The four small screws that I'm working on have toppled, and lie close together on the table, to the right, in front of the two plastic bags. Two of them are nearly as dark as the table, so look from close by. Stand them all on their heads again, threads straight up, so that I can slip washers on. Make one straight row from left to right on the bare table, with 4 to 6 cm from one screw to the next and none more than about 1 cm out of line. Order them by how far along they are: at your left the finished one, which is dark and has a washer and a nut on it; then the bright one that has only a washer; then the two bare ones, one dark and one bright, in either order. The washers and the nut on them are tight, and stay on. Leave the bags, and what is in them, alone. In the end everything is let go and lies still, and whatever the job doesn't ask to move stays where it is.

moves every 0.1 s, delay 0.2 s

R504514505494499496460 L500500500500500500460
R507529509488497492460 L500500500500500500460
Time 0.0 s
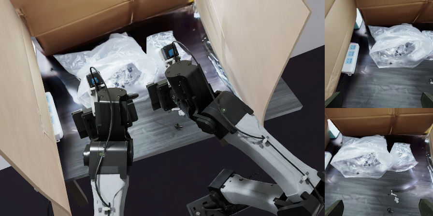C560 R500687380464554576590499543082 L460689362468556577592500538082

R506526509489497493460 L500500500500500500460
R502531509488495493474 L500500500500500500470
R503534509487494493486 L500500500500500500482
R505536509487494493500
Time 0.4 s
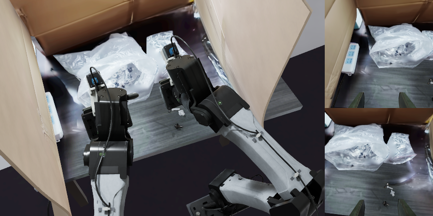C560 R502695383469565570590497544030 L460689362468556577592500538028

R505538509487494493500
R505540508486493493500
R506540508486494493500
R506541509486494493500
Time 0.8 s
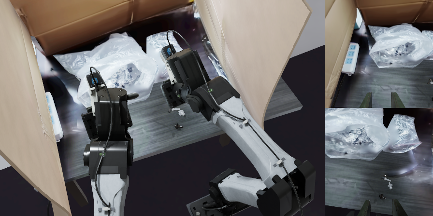C560 R505708387473577558588495547028 L460689362468556577592500538024

R507541509487494493500
R507540509488495493500
R507540509488495493500
R507540511488495493500
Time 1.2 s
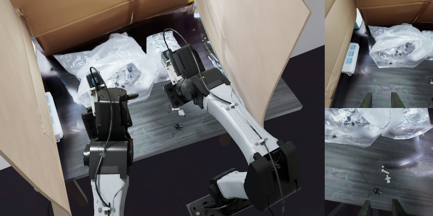C560 R508721390479587544586495551028 L460689362468556577592500538024

R507539512488495494500
R508540511487495494500
R507538511488495494500
R506534511489495494500
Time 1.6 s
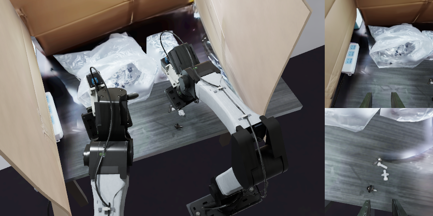C560 R512737393487595527583496555028 L460689362468556577592500538024

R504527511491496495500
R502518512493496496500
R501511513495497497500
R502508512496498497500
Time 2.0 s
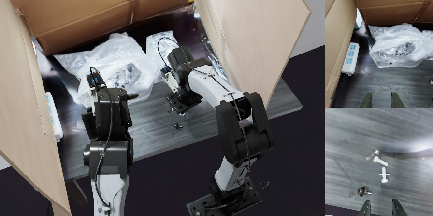C560 R513748393493599514581497559028 L460689362468556577592500538024

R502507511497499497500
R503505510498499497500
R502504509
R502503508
